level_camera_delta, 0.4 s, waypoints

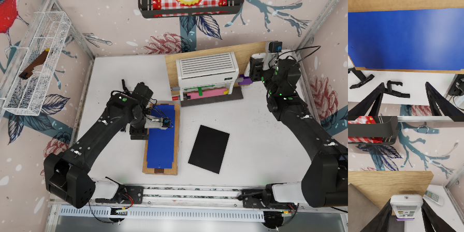R 279 606 487, -11 25 96, 99 1 11, 54. L -181 733 262, 1 100 6, -4 6 -100, 79. Camera 853, -7 92 39, 100 8 0

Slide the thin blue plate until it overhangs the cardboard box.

R498504502501500501459 L496517486494500502501
